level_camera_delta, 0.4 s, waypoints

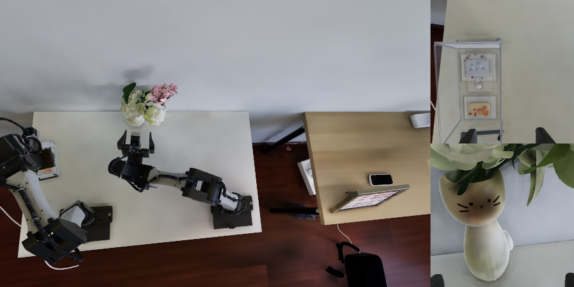R -123 1016 296, 2 17 99, 100 4 -2, 92. L -450 1017 188, -9 93 35, 97 0 23, 46. Camera 1158, 19 95 25, 98 -19 0

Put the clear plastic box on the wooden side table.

R468526518498495494501 L500500500500500500499
